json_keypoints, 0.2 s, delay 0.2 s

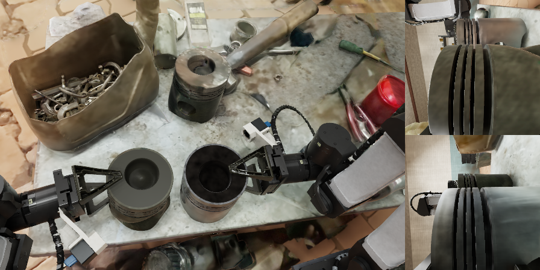R 223 -116 113, 11 99 -6, -3 -5 -100, 60. L 252 97 116, 12 -99 -4, -1 4 -100, 59. Camera 62 63 634, 43 -24 -87, -26 -96 14
{"right": {"points": [209.1, -234.5, 119.8, 224.0, -113.4, 153.0, 221.7, -117.6, 73.1]}, "left": {"points": [238.1, 215.7, 120.3, 252.0, 98.1, 76.3, 252.7, 95.2, 155.3]}}

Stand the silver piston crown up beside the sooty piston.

{"right": {"points": [210.0, -234.7, 120.1, 225.4, -113.0, 164.5, 223.5, -118.5, 62.5]}, "left": {"points": [237.8, 215.9, 115.9, 251.5, 99.3, 60.2, 254.1, 94.7, 159.8]}}
